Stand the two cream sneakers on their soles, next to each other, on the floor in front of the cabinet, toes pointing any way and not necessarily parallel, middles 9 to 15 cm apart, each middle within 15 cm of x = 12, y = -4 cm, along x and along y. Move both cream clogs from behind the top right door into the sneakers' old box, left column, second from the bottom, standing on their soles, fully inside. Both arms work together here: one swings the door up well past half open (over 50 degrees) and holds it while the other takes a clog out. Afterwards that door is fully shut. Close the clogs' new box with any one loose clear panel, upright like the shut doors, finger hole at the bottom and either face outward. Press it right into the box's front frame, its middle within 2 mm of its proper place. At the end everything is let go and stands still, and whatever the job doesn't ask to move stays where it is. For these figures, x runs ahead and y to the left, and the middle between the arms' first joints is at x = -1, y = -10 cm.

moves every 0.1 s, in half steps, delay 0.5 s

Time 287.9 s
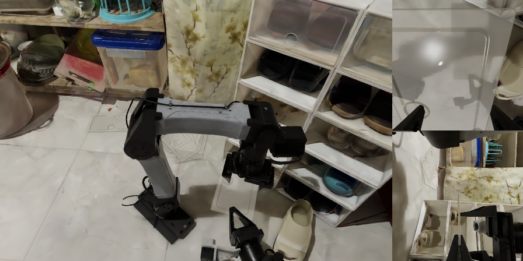C548 R523655320469503595497400503002 L534655338500600501596501472082

R500494500 L498464504505502489500
R500494500 L499444508512508482500
R500496500 L501428514518516477500
L502424520528526477493
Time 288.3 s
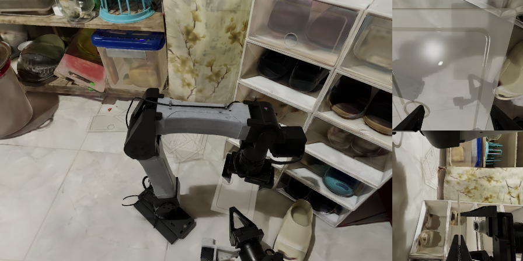C548 R523655320469503595497400503002 L534655338500600501596501473082

L503428525535534480493
R503504500499502498499 L506432525540540483490
R506510501496504498499 L506432525542540482494
R504514512490514497499 L507428527543540481491
R502520526485524496499 L507428527543540481494
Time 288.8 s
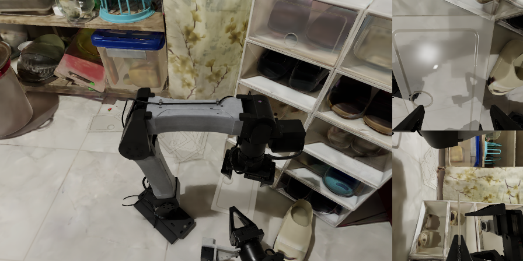C548 R523654320469503595498400502002 L534648338507600504595495470081

R490518544479536495499 L510426527542540480491
R480526554474546494499 L513424528544540478494
R469526557474546494499 L518422524542536477491
R468526555474546494499 L525418521543534474494
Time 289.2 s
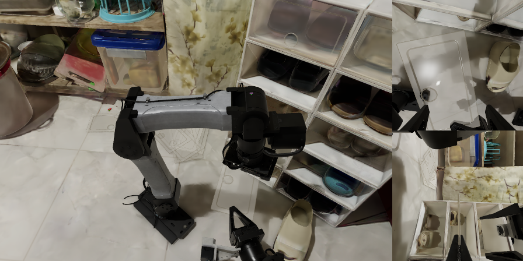C548 R523654320470502595499400502002 L535639339517597517588493452069

R486534535476534490499 L521436519534524478500
R493530532480524492499 L533430515532522472500
R496526532484518492499 L545418512531522468500
R503522538488510494499 L562402504531522458500
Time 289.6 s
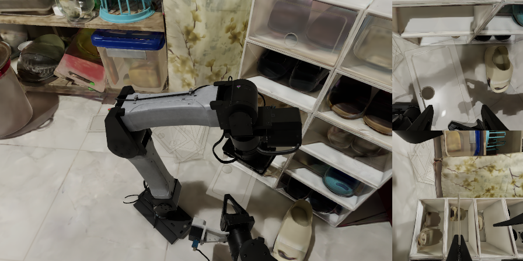C548 R519650328484505599505400506002 L536630340529592528576496435059

R511520536491504494499 L572394500530520453500
R523524528493502493499 L564412500525514460500
R526524528493502493499 L568412498522512459500
R522522526493502493499 L573410494523512456500
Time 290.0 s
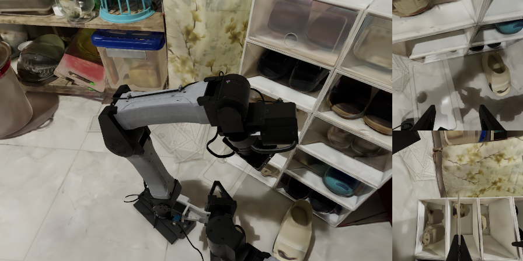C548 R513648336498512599510401512002 L538622341539585536566501425055

R520522525493502493499 L571410493521512458500
R516522518493502493499 L575402491522512455500
R508524511494500492499 L576394489520512453500
R501524504494498492499 L571398488519512454500
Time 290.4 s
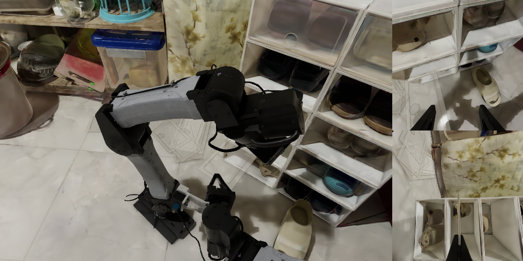C548 R514647341501513599512402513002 L545611340556573539558499419055

R500524503494498492499 L571394488519512452500
R500522503494500492499 L569388487521512450500
R500522503494500492499 L565394488519510454500
R502520503495500494499 L567392486519512454500
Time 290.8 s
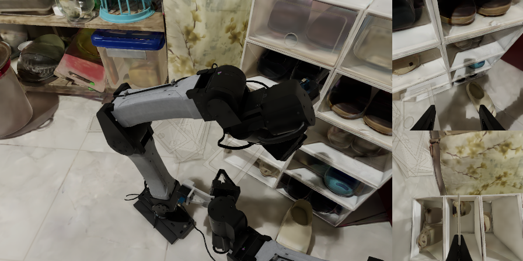C548 R517647344503514599512402513002 L554602339568561541552498415055

R501514502496500495499 L567390484519512452500
R501506502 L559392487518510453500
L554394486516512454500
L551404488514510458500
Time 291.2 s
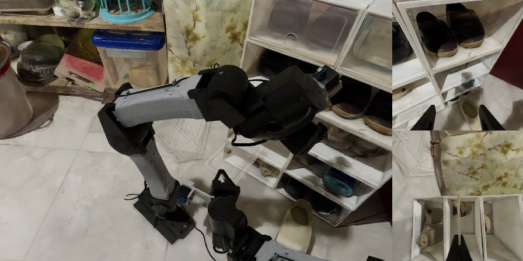C548 R517648344502514599512402514002 L562592337580545539545498411055

L546414489513510461500
L543424491511508465500
L530438493509508471500
L528446497507506475500
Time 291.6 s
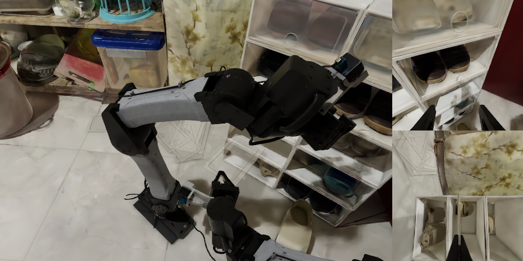C548 R517650344503516599510402516002 L571582334588529537539499408055

L526452498506504478500
L526458498505504479500
L526460498506504481500
L524458500503504480500
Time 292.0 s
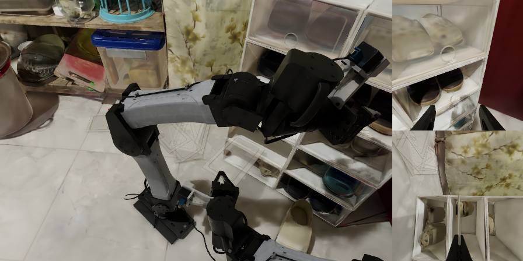C548 R517651344503516599509402516002 L576574332593516535535500406055

L523458501503504480500
L522458499503504480500
L513458501503502480500
L506458501502502482500
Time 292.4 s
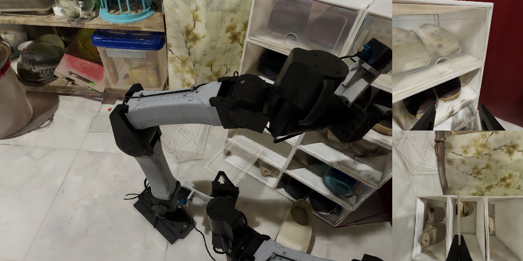C548 R517651344503516599509402516002 L580571332594511533533501406055

L501460502500502483500
L501464502501502484500
L501464502499500486500
L501468502501500487500
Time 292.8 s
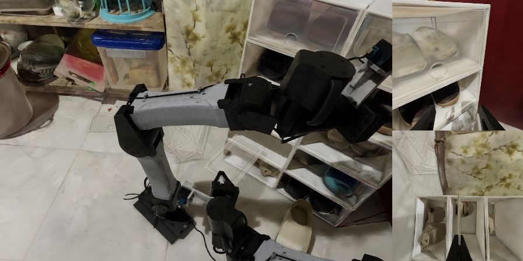C548 R517651344503516599509402516002 L583571332594509532532502405055

L501474502499500488500
L500480503499500491500
L501488502
L500496500
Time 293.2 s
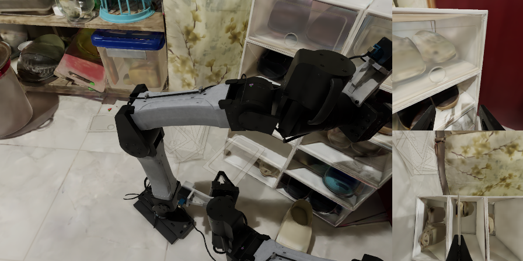C548 R517651344503516599509402516002 L583569332595506532532502405055

hold
hold
hold
R502510499500494503499 L522500506501502502500
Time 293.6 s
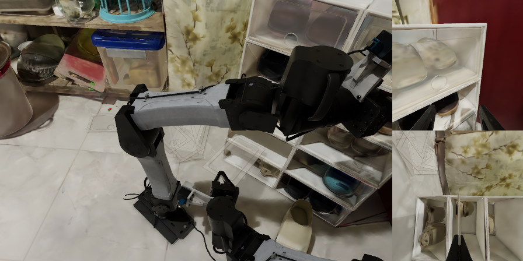C548 R517651344503516599509402516002 L584566332595501532532501405055

R502522496499490506499 L545500512501504502500
R511532505499488506499 L557502518
R520542510498488501499 L559506517
R529538526497488500499 L547504513
R533532535499488498499 L537496513500502500500
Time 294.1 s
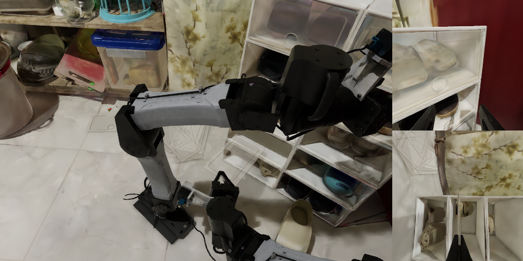C548 R517651344502516599509402516002 L584565332595500532532500405055

R536526546500488497499 L529494509
R535524549500490497499 L527496507
R535524551500490497499 L526498498
R533522555498492497499 L529498492499498498500
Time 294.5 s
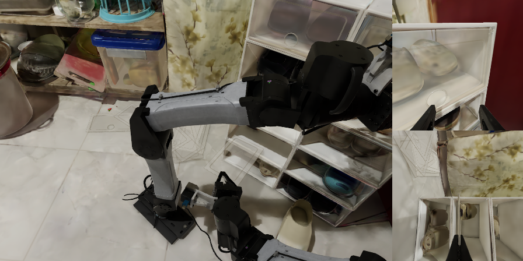C548 R519654346498517599510402517002 L593566336595502532532501405055

R535522561498494497499 L529496492
R536524563495496496499 L528496494498498494500
R536526563495496496499 L515496487500498493500
R540526565494498495499 L508496477500498493500
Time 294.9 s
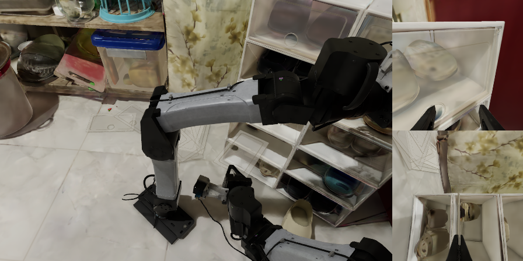C548 R527657355496516599510402517002 L596566337595503531531501405055

R546526568494500495499 L500494466500498493500
R552526569494502495499 L490494463
R547520558494504495499 L480494462502498499500
R541516547495504496499 L477492458
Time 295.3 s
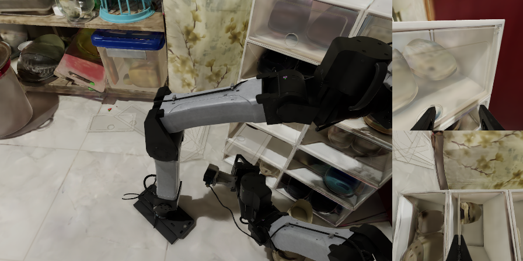C548 R533657366495515599510402515002 L598566337594504533532502405054

R529510526500504493499 L472486451
R521502512504504492499 L470484448501506502500
R515496504509504489499 L461476447501512502500
R513490501512504489499 L453468448500518500500
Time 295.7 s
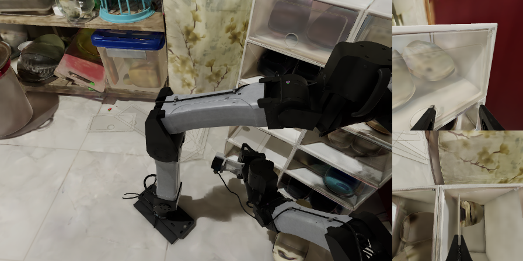C548 R539658377495514599510402514002 L597566334594502535535501406054

R513486498516506488499 L441468456499530496500
R515478497519506489499 L433470469500542493500
R512478486520510493499 L423486496501550492486
R511474475519512496499 L418498517501554492486
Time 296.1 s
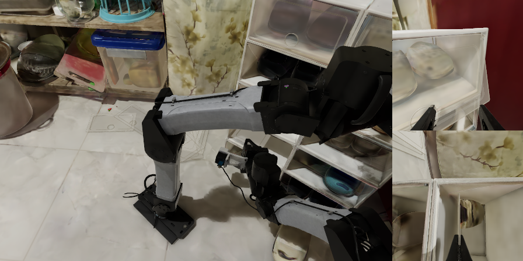C548 R541658381495514599508401514002 L595564331593502538538501407054

R508472474518512497499 L441502513503542493492
R505470469517512500499 L442498505501544492468
R497468462516510501499 L442500502501546494468
R493468460516510501499 L447510509500542497482
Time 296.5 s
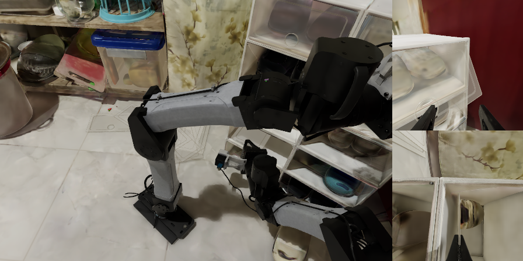C548 R542660381496512599503401512002 L587560326597500525525500403052

R492468459514508502499 L438504517501538494490
R493466456512508503499 L437506516501538494490
R493464453512508503499 L437512528501538494500
R495462462510506503499 L456508507499532496500
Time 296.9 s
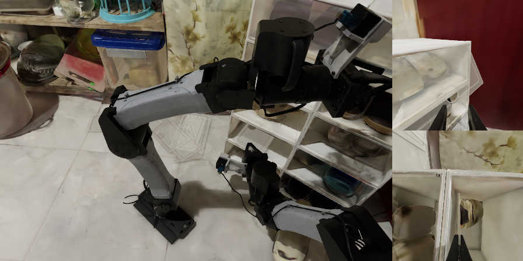C548 R543662379500510600500400510002 L576559333600496508508499400019

R492462459510506503499 L475512510499526496500
R493462456508506504499 L492516523498518497500
R492462451508506504499 L496522550499508498500
R485464445508504504499 L519524553497502500500
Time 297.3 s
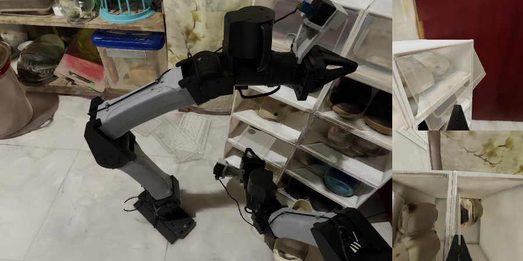C548 R542663374503507600499400507002 L567560342600493497497501400000

R479464441508504504499 L538528546496498501500
R484464450508504504499 L541528532
R476468446508502504499 L546528509494496505500
R471470442507502503499 L547522483493496507500
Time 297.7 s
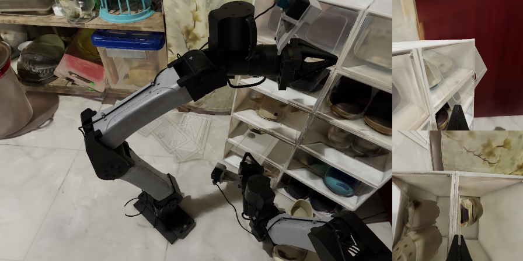C548 R541663370505507600499400507002 L563561350599491490490502401000

R459472433507498503499 L528502457493502507500
R448476429504494502499 L507486445494508509500
R461476447504494502499 L480464448496508508500
R477476465 L466454446496508508500
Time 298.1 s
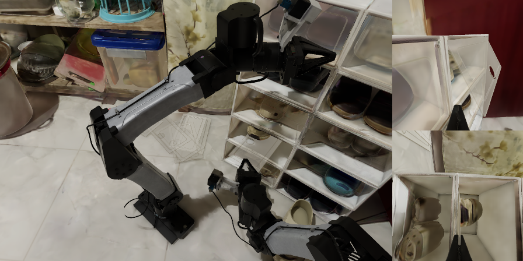C548 R538663364507506600499400506002 L567565357599492491491501400000

R493476480 L465448449496510508500
R498476484 L472450458496508508500
R498476484 L486472473495506511500
R496476488 L496482481494506509500
